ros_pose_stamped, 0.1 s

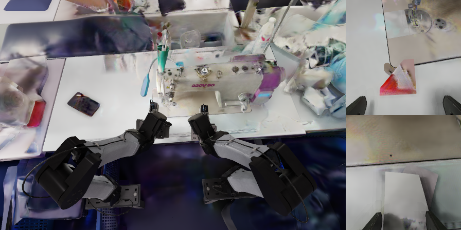R 260 -151 23, 63 -6 -78, -7 -100 1, 51. L 285 55 42, 66 -11 -74, -17 -98 0, 92. Camera -85 -13 828, 46 -2 -89, -7 -100 -2
right_pose: {position: {x: 0.2604, y: -0.1505, z: 0.0231}, orientation: {x: 0.942, y: -0.033, z: 0.334, w: 0.018}}
right_gripper: {position: 0.0511}
left_pose: {position: {x: 0.2853, y: 0.0547, z: 0.0415}, orientation: {x: 0.930, y: -0.081, z: 0.356, w: 0.030}}
left_gripper: {position: 0.0922}

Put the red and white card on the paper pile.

right_pose: {position: {x: 0.2600, y: -0.1503, z: 0.0297}, orientation: {x: 0.942, y: -0.033, z: 0.334, w: 0.018}}
right_gripper: {position: 0.0911}
left_pose: {position: {x: 0.2886, y: 0.0595, z: 0.0327}, orientation: {x: 0.937, y: -0.076, z: 0.340, w: 0.022}}
left_gripper: {position: 0.0873}
